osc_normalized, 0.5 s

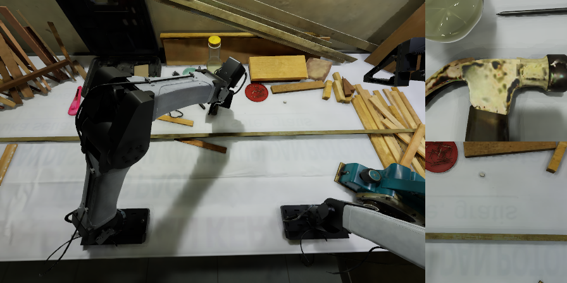R 281 -356 322, 48 -1 -88, 1 -100 1, 95. L 458 -25 34, 56 -5 -83, -25 -96 -11, 57. Camera 63 10 539, 36 -1 -93, -2 -100 0

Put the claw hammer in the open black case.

[0.000, 0.000, 0.000, 0.000, 0.000, 0.000, -1.00, 0.024, 0.000, -0.034, 0.000, 0.000, 0.000, -0.20]
